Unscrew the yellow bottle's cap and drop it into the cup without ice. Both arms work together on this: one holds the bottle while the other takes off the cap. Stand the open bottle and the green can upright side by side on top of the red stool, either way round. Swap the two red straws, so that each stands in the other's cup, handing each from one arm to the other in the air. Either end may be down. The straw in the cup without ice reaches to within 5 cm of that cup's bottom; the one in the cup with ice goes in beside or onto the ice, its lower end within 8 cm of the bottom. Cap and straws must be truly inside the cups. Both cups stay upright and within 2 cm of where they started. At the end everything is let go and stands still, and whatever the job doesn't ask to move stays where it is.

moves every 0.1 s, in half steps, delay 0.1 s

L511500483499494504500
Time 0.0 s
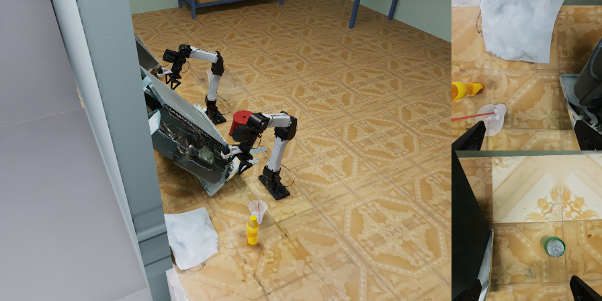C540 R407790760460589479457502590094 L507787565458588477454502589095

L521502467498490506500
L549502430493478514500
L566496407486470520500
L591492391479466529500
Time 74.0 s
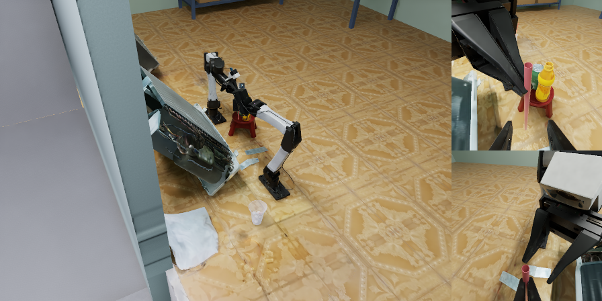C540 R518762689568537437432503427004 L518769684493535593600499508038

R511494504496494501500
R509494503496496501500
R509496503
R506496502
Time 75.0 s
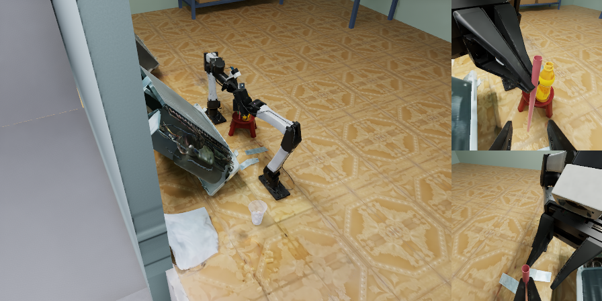C540 R519761690570536438433501425004 L518769684493535593600499508038

L498518542499498502492
L500524553499498502492
L497528554499498502492
L492532550499496502493
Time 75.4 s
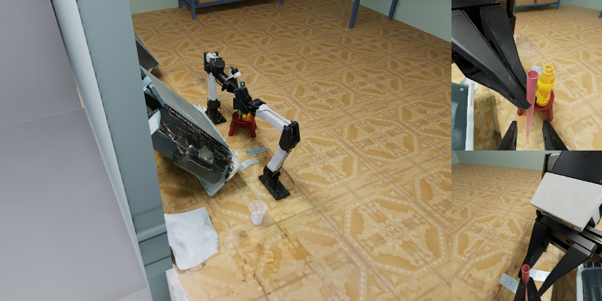C540 R519761690570536438433501425004 L519770689494535594600500506027

L490526533499494502492
L493518519499494502492
L495512509499496502492
L497512508500498500493
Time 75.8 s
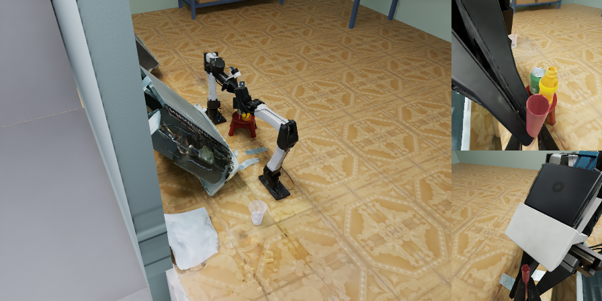C540 R519761690570536438433501425004 L518772694492535593600501508016

L500512506498498499494
L500514506498498499495
L501512504498500499495
L499512502
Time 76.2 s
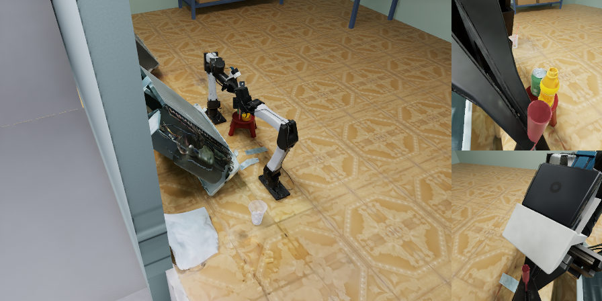C540 R519761690570536438433501425004 L518772694492535593600502508005

L499510502
L500508500
L500508500
R499496497 L500508500499500497506
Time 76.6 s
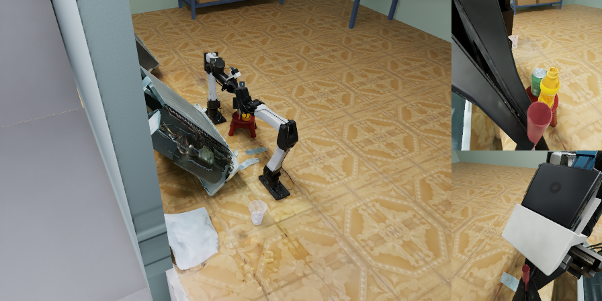C540 R519761690570537439434501425004 L518772695492534594600502508004

R501496498 L500506500
R501496498 L501506498
R501494498 L501506498
R501494498 L501506498
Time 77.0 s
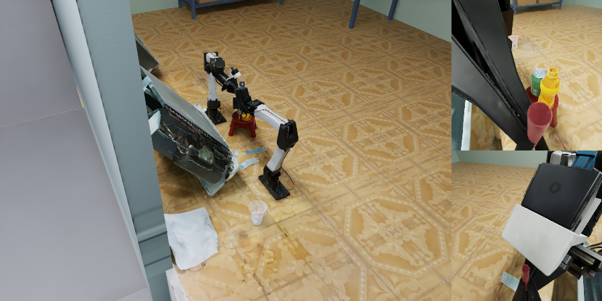C540 R519762690570537439433502425004 L518773695492534594600502508004

R501496498 L501506498
R499496497 L501506498
R501496498 L501506498
R501494498 L501504498
R499494497 L501504498
R501494498 L501504498
R501494498 L501504498
R501494498 L501504498
R499494497496500499534 L501504498
R498494499496500499534 L501504498
R497504503502500501519
R497520509512500502500 L497482503504500506500
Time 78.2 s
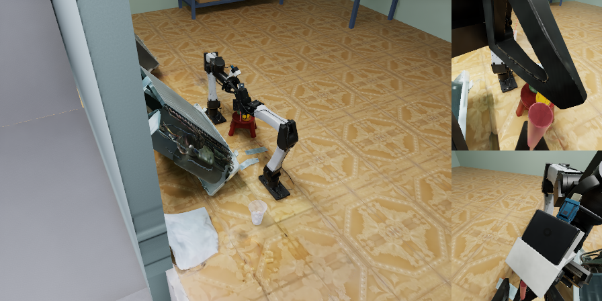C540 R519758689570532436433497425037 L518776694493538592600499508004

R484522520514500503500 L497472484506500506500
R471516528514500503500 L500466466506500506500
R451498548512498502500 L501446422506492506500
R434484565508498501500 L506426383505486508500
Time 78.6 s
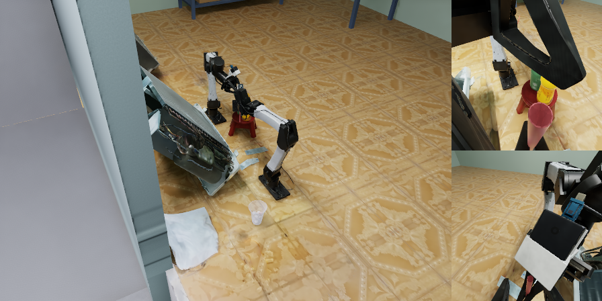C540 R517758691570533437433499426037 L517776692491539592599497511004

R443478569506496500500 L507404352505466510500
R461482567506492500500 L509394341503450510500
R485496548508490501500 L511404340501436504500
R496510528511490500500 L508420339496424499500
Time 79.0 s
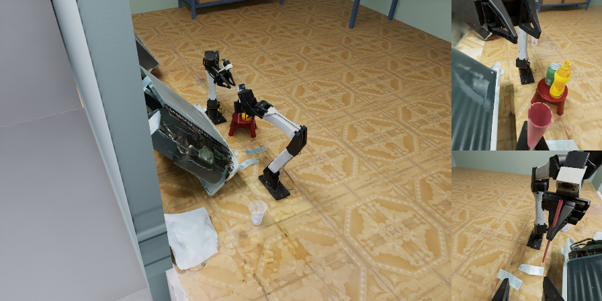C540 R507753698568532434431498427037 L515762669469535588594502533004

R503518516513492500500 L502440343496416492500
R502516511511494500500 L495454345495410490500
R500514506508496501500 L488466347498408489500
R499512504508496501500 L483474347498406489500
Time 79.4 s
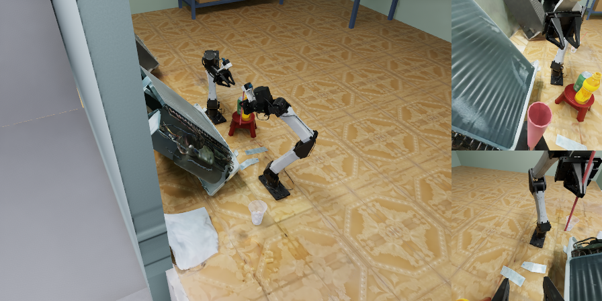C540 R507753700570534437433499426037 L516749645434534567572503569004

R499510502506498500500 L484482345499406491500
R500508500 L490484347500408494500
R500506500 L492490346499408496500
R500504500 L498492348501410496500
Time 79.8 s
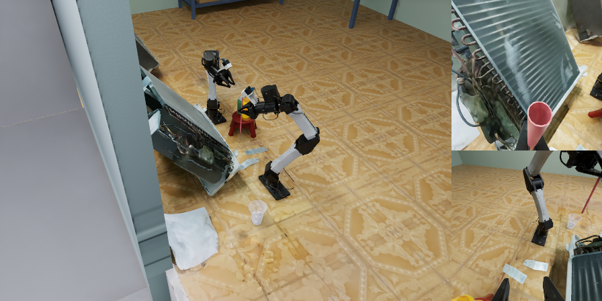C540 R507754701571535438434500425037 L513745621411537528531501595004

L508496350501410498500
L516496350500412500500
L527504355500414500500
L536510354499414502500
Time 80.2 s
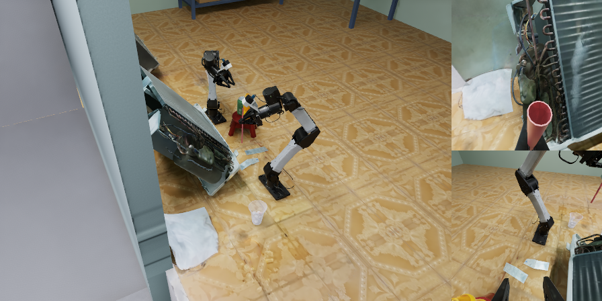C540 R507754701571536439434501425037 L514746596410539482480500598004

L543532354500418500500
L550542352499418502500
L551554359499426504500
L545560365495434507500
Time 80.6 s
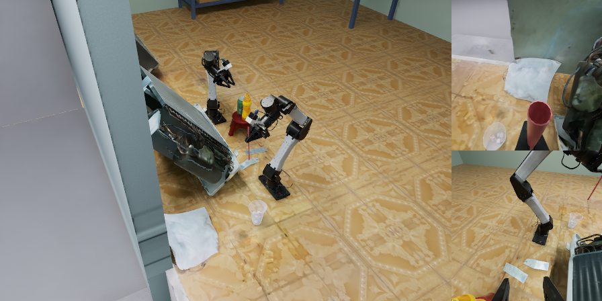C540 R507754701571536439434501425037 L522756571433547443435500576004

L535572370494446506500
L528578370492452505500
L526578371492458505500
L528576372490460505500
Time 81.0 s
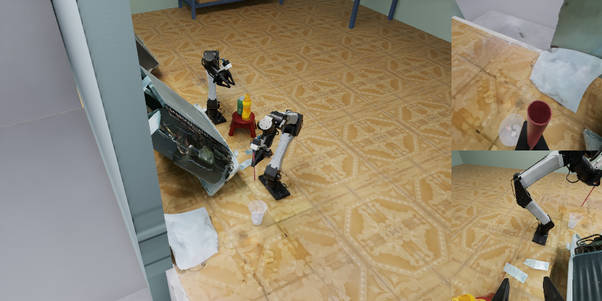C540 R507754701571536439434501425037 L528777551456555429415499552004

L525574379492466504500
L518574385495474502500
L504550412495484502500
L494530434492492504500
